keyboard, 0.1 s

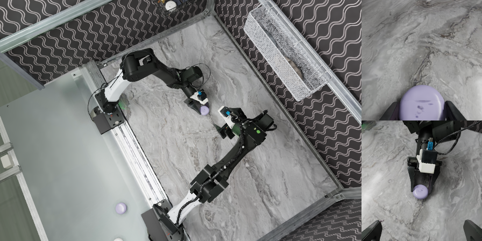R 180 1065 351, -51 57 64, 71 -14 69, 89. L 110 1219 447, 59 45 -67, -75 -1 -66, 49. Camera 1238, 0 95 30, 100 0 0

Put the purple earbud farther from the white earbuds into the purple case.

L> a3 r15 w2 q2 j1 x43
